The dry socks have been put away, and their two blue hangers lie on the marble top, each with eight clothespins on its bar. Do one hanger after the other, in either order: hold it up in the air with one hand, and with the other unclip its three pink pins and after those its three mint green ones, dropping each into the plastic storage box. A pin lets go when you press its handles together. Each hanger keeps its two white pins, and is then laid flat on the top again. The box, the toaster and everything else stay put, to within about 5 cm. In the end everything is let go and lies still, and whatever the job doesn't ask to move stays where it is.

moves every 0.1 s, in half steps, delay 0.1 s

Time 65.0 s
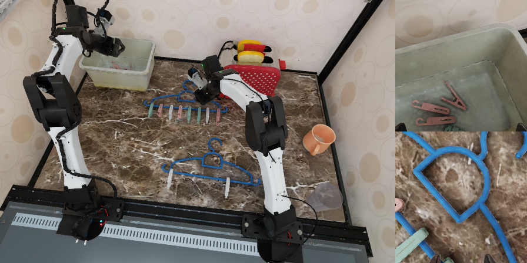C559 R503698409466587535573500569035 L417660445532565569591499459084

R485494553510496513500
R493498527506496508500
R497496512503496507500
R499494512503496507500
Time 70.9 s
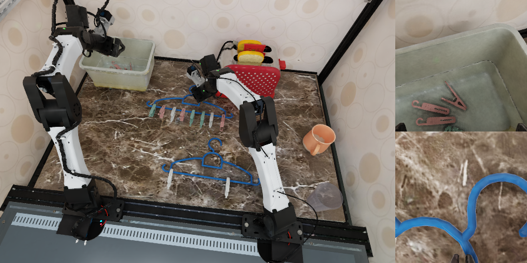C559 R499702414461586533578511562006 L417660445532565569591499459084

R454348530521556561495 L502488471498502496500
R443342530521560565495 L502476442496502491500
R432336529524566572495 L505462405496504486500
R433328531524572577495 L507450389496506482500
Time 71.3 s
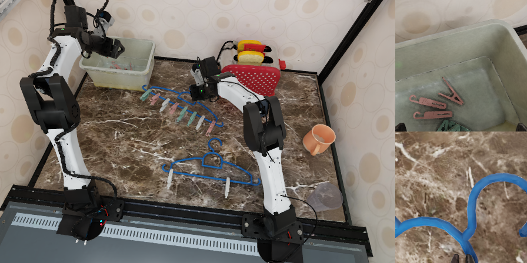C559 R495696411456580541588529538006 L418658441532566568591498458084

R430328534527576582495 L505446372495506476500
R429326537528580586495 L502448365492506473500
R422336536533580591495 L503458353489508470500
R416344534536578593495 L509460346486510469500
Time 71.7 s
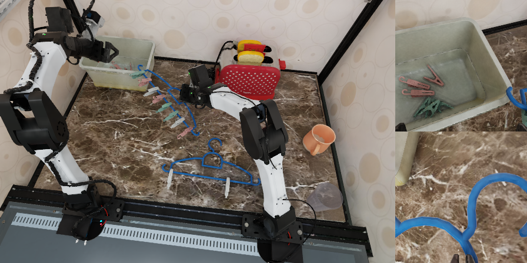C559 R484691407454569555586551507006 L419646421539561568590491456084

R408356533543576599495 L512468354484510470500
R404362535547574604495 L514474362482510471500
R413372540548568599495 L513498408483508477500
R429396537543560590495 L512520448484506483500
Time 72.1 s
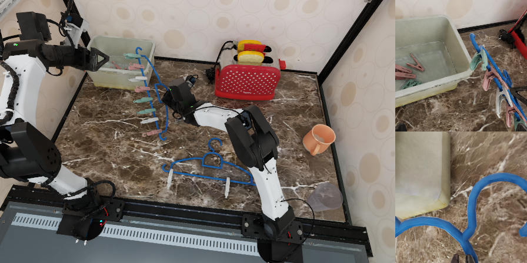C559 R468687404455549575564576489006 L419634399547557567587482454084

R467404539535546567495 L509536481483506488500
R495388546532534551495 L503542492484504490500
R507368549533524542495 L502536495487504491500
R506364548532518536495 L501536497488502492500
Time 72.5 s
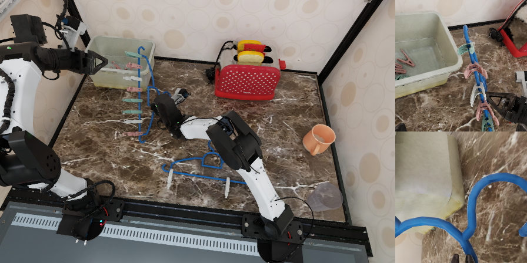C559 R460692403460538584547587483006 L420633395551556565585478453084

R506372541528516533495 L499530498489502494500
R504380538527514530495 L499522503492502497500
R504392533524510524495 L499512503
R503416521519506518495
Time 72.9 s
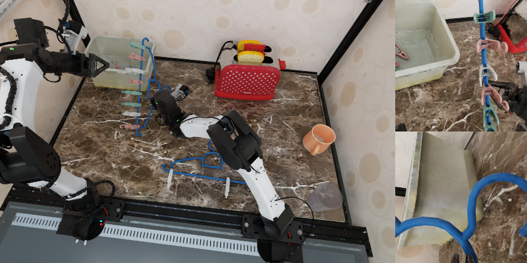C559 R460684407463529588539591486006 L420637395553558562584473454084

R500442509512502512495
R498458501508500507495
R497468497504498505495
R497478497
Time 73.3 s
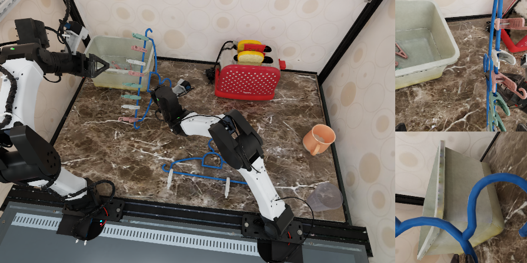C559 R461678409464522590534594491006 L420638395553558561584473453084

R497490497
R497504499
R497510499
R497510499
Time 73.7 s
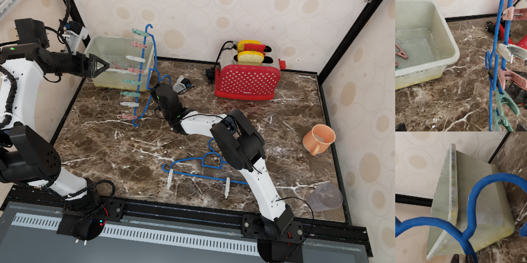C559 R461674409463520591532594492006 L420638395553558561584473453084

R497510499
R497510499
R497510499
R497512499
R497510499
R499510498
R500510500
R500508500
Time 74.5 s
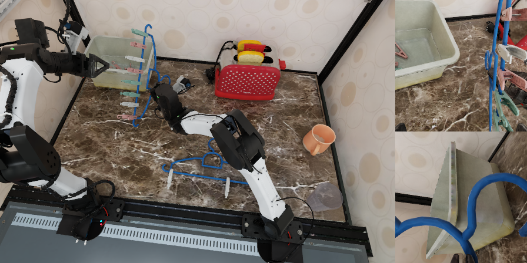C559 R461674409463520590532594492006 L420638395553558561584473453084

R500508500
R500506500
R500506500
R500506500
R500506500 L527480516
R500506500 L554460532497502497500
R500506500 L582440550496502495500
R500506500 L595438560491500495500
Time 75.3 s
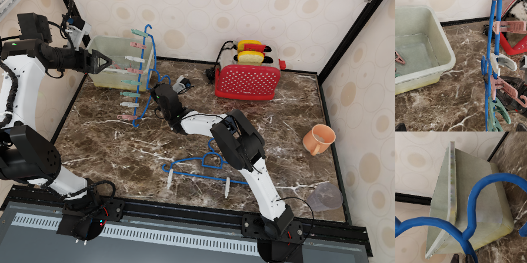C559 R461675409463521590532594492006 L425633398554557561583474451084

R500504500 L581456551487496495500
R500506500 L564470543485494496500
R500504500 L529494524485492496500
R503506501 L509508511486492498500
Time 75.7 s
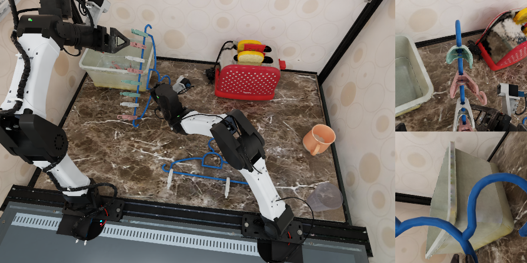C559 R461675409463521590532594492006 L439623405558556559580472447084

R500504500 L499516503488492499500
R500504500 L499512503491494500500
R500504500 L501510506496496500500
R502504499 L501508506
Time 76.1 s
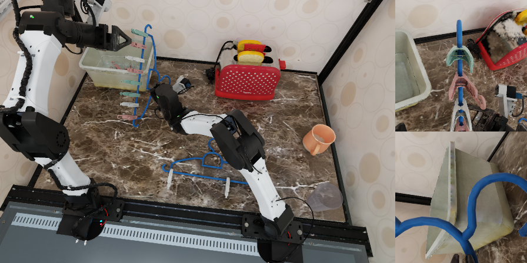C559 R461675409463521590532594492006 L440623406557558558581469451084

R500504500 L501506506
R500504500 L501506506
R500504500 L502502504
R500504500
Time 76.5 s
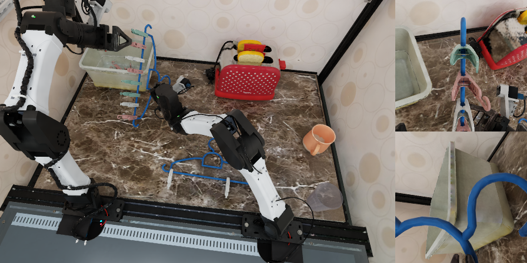C559 R461675409463521590532594492006 L439624407556559558582468453084

L501496502
hold
hold
hold
hold
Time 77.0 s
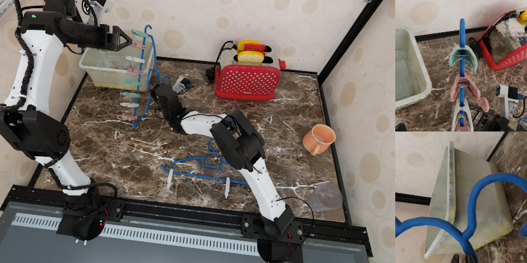C559 R461675409463521590533594492006 L440624407556559558582468453084

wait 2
L517518514
L534538526
L543554535
L542566540
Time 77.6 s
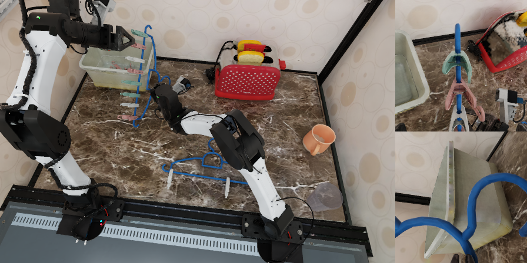C559 R461675409463521590533594492006 L442624408557558558582469451084

L526552539
L516538530
L506522519
L502514510
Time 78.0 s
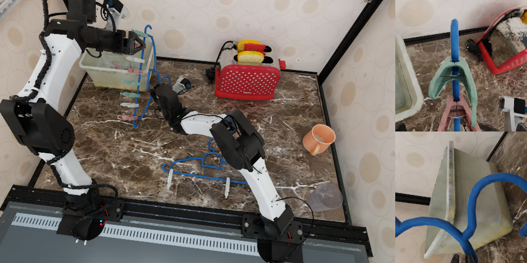C559 R461675409463521590533594492006 L448633413557559557581469451084

L500514504498498501470
L501518502496498502470
L500518500496498500484
L500518500
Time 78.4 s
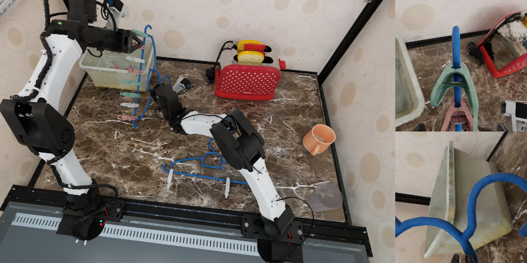C559 R461675409463521590533594492006 L448632414557558559582469451055

L500516500
L500510500
L500504500498500501460
L500504500498500501460
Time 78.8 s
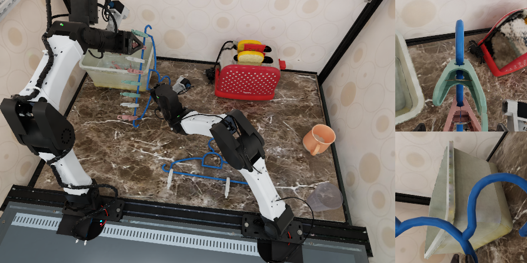C559 R461675409463521590533594492006 L448634414556559558582468453046

L500502500498500501464
L499502498500500500483
L499500498500500500490
L499498498500500500490
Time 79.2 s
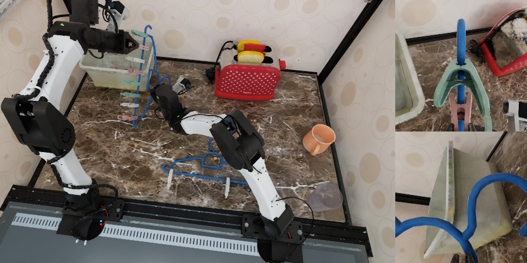C559 R461675409463521590533594491006 L448635414556559558582468453011

L501498497500500500490
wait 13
L477470480
L455444459
L420426455503500503490
L390408460510500507490
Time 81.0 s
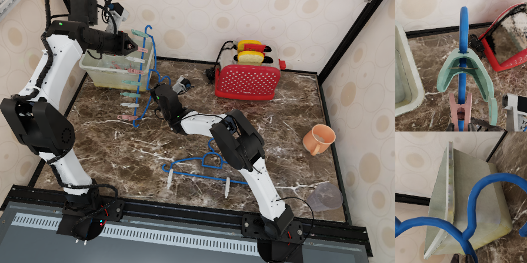C559 R461675409463521590533594492006 L446634412555562556583467454011

L382458508514500516490
L393524549512500521490
L426598593507502525490
L445640626504500527490
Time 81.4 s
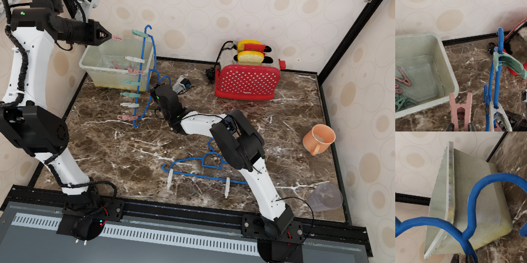C559 R461675409463521590533594492006 L428626413548560563587476456011

L455646642509498529490
L455634646516494530490
L458608638522494529490
L458594629522494529490
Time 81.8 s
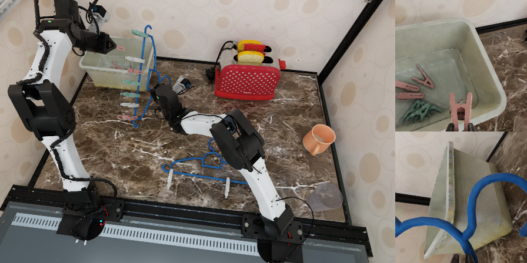C559 R461675409463521590533594492006 L422651432540567562590486458011

L469554591521496521490
L481514559517498514490
L489482534517500508490
L494472525516502506490
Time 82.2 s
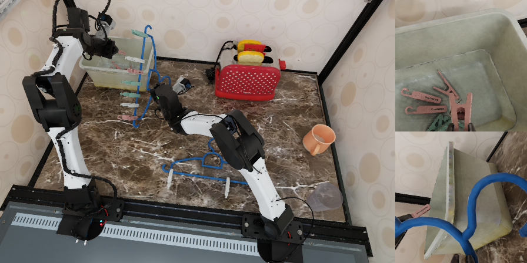C559 R461675409463521590533594492006 L418663442533569565591495460011

L495478522513502505490
L496480520511502504490
L497484517510502502490
L498496510
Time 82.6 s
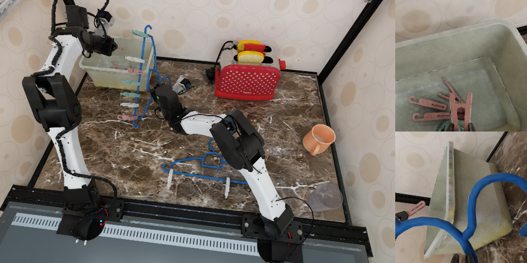C559 R461675409463521590533594492006 L417660444532566568591498459011

L498510505
L498514501
L499516498
L499512498
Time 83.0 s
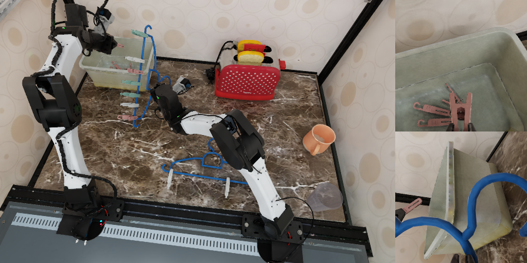C559 R461675409463521590533594492006 L417659446532564570591500459011

L499506498
L499504498
L501504497
L501504497
L501504497
L501504497
L501504497
L501504497
L501504497
L501504497
L501502497498500501540
L501498497498500501540
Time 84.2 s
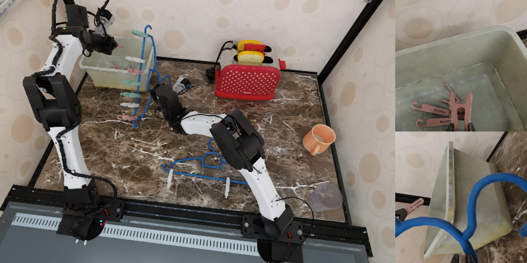C559 R461675409463521590533594492006 L417660446532565569591499458016

L502480466496502495540
L503460435494504487535
L506432392493506479529
L506388365497506475512
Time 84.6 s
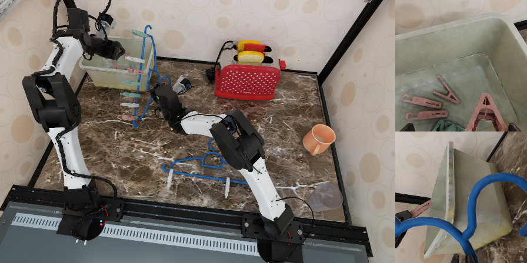C559 R461675409463521590533594492006 L419664441535568564590494457077

L505354353503506472500
L510352348502508471500
L522380345497510469500
L531408341488510468500
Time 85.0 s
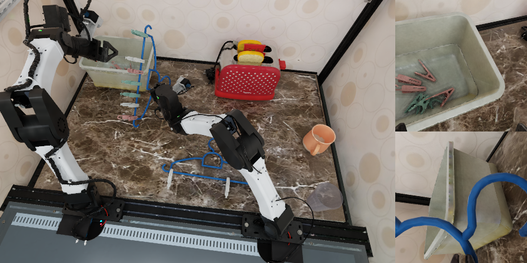C559 R461675409463521590533594492006 L419645420545563564587483454083

L562450353486508474500
L589474367488506479500
L597496394493504485500
L597498425500502491500
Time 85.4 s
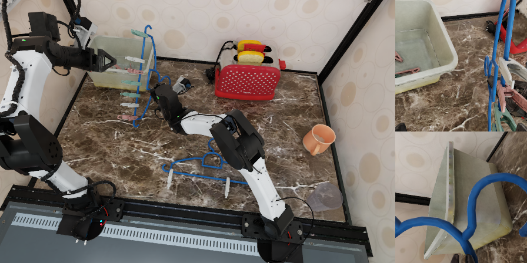C559 R461675409463521590533594492006 L427640398555561557583470453083

L555488466505496498500
L516482493509492500500
L494474507510490502500
L489476505510492502500
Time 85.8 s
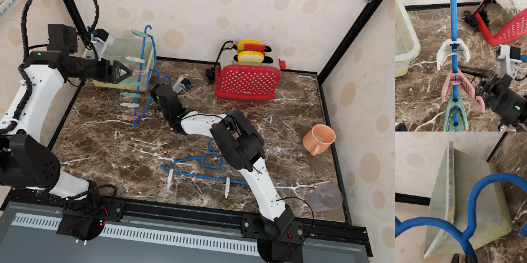C559 R461675409463521590533594492006 L439642391559561554580466451083

L491478500507494501500
L493478499507494501500
L492480497507496501500
L495484498505496502500
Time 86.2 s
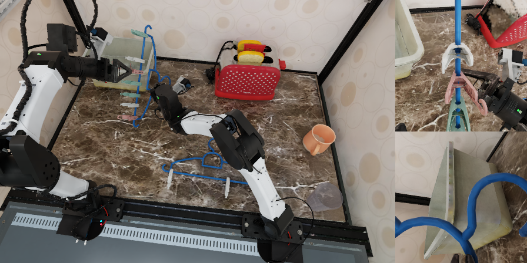C559 R461675409463521590533594492006 L438640392557560556581467452083

L496490500
hold
hold
hold
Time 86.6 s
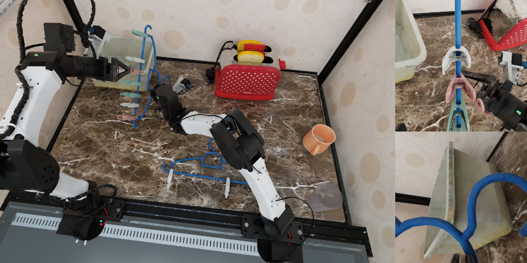C559 R461675409463521590533594492006 L437639391556559558582468452083

hold
L511520515
L525538530
L536554541
L544568544
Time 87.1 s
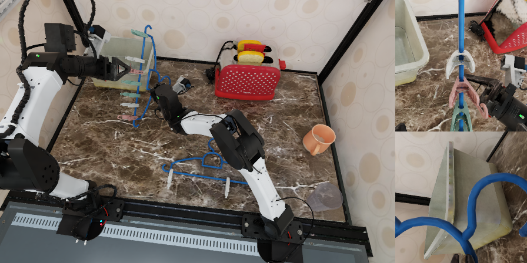C559 R461675409463521590533594492006 L438640393556558559583469453083

L539558537
L528540531
L518522520
L513516514
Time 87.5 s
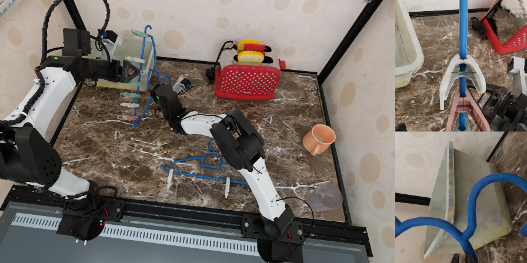C559 R461675409463521590533594492006 L443647398556559558583469453083

L511518506497502499471
L511520504497502499471
L510522502496502500484
L512522501
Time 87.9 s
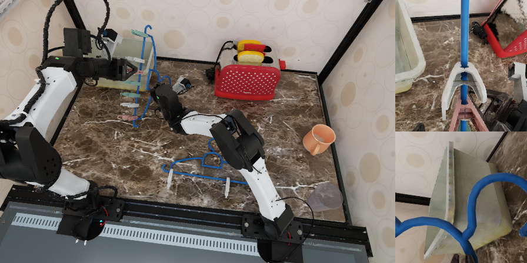C559 R461675409463521590533594492006 L443646399555558560583469453055

L509520500
L506514499
L502506499500500500460
L500500500500500500460
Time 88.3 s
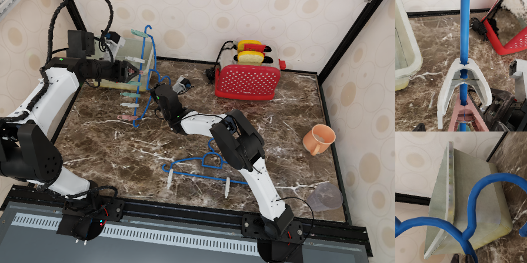C559 R461675409463521590533594492006 L444649399556559558582468453046

L500498500500500500464
L500496500500500500483
L500496500500500500489
L500496500500500500489
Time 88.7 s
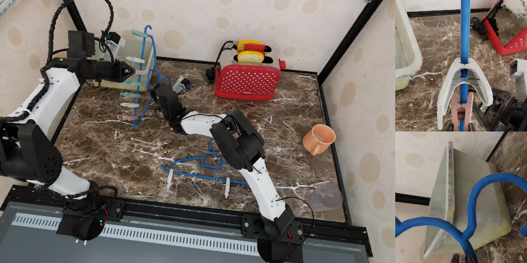C559 R461675409463521590533594492006 L444649399556559558582468453012

L500496500500500500489
L481474482
L463450466
L435428455
L417408448507502501490
